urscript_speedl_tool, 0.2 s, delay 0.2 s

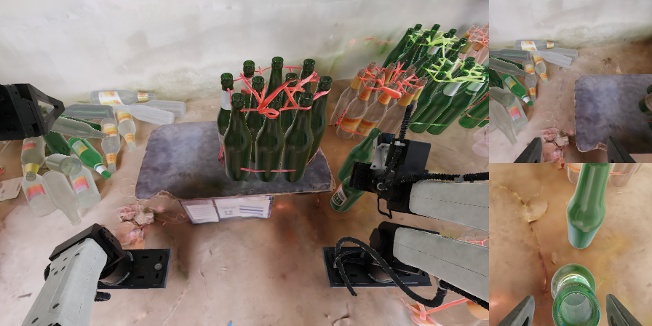R 326 536 319, 15 75 65, 97 0 -23, 63. L -333 228 267, -4 58 81, 100 0 5, 56. Camera 543, -2 83 56, 100 3 0

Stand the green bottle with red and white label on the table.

speedl(in_tool([0.000, 0.002, 0.002, 0.01, -0.02, 0.01]), a=5) # right
rq_move(200) # right
speedl(in_tool([0.000, 0.000, 0.000, 0.00, 0.00, 0.00]), a=5) # left
rq_move(103) # left
